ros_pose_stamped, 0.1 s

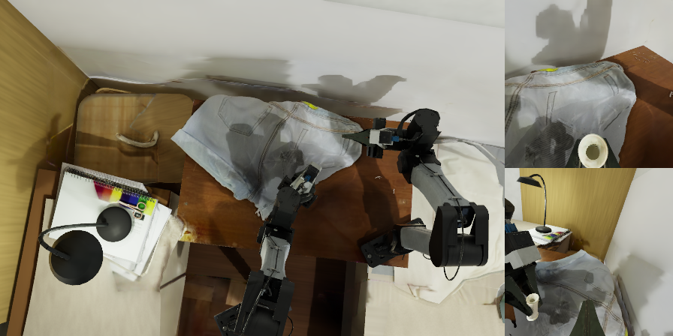R 323 -192 205, 51 86 -4, 84 -49 23, 1. L 288 -87 93, 45 -79 -42, -86 -50 1, 18. Camera 208 132 1248, 14 -7 -99, -43 -90 0
right_pose: {position: {x: 0.3227, y: -0.1922, z: 0.2046}, orientation: {x: -0.580, y: -0.427, z: -0.637, w: 0.274}}
right_gripper: {position: 0.0007}
left_pose: {position: {x: 0.2880, y: -0.0873, z: 0.0926}, orientation: {x: 0.732, y: -0.418, z: 0.464, w: 0.272}}
left_gripper: {position: 0.0182}

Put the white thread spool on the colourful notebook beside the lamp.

right_pose: {position: {x: 0.3371, y: -0.1761, z: 0.1937}, orientation: {x: -0.635, y: -0.351, z: -0.603, w: 0.331}}
right_gripper: {position: 0.0000}
left_pose: {position: {x: 0.3136, y: -0.0922, z: 0.1082}, orientation: {x: 0.705, y: -0.448, z: 0.463, w: 0.297}}
left_gripper: {position: 0.0059}
